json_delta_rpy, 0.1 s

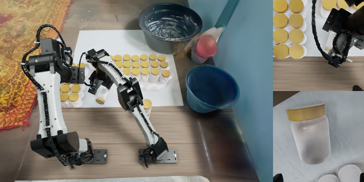R 383 132 99, 1 12 -99, 43 90 11, 90. L 272 220 313, 48 -2 -88, -1 -100 1, 94. Camera -182 -46 891, 55 -3 -83, -1 -100 3

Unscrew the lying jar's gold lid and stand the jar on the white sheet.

{"right": {"position": {"x": 0.4, "y": 0.1, "z": 0.4}, "rotation": {"roll": 0.0, "pitch": -0.1, "yaw": -0.2}}}
